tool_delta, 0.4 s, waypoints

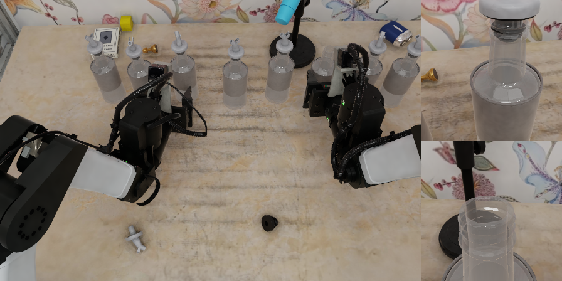R 213 611 530, -5 16 99, 100 0 5, 69. L -107 619 507, 19 19 96, 98 1 -19, 68. Camera 705, -4 85 52, 100 4 0

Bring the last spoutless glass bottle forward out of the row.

R497497509502498499501 L504506452498501499501
